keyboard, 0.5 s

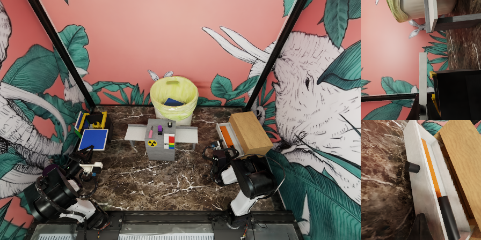R 286 860 465, 42 42 81, 76 -65 -5, 0. L -421 730 409, 42 -1 91, -9 99 6, 8. Camera 904, 2 77 63, 100 -3 0

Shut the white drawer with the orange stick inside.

R> d44 f2 w5 e2 L> a27 f6 w8 q2 l1 x8
